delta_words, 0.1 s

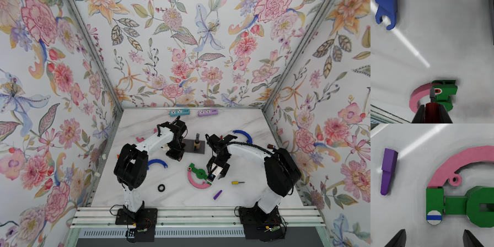R 163 830 319, -19 94 -28, -83 0 56, 58. L -30 799 397, 19 97 -13, 55 0 84, 13. Camera 892, 0 77 63, 100 0 0

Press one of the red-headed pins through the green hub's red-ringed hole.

R right 0 tipaway 0 open 1 L right 36 up 7 near 20 tipnear 5 tipright 7 close 13
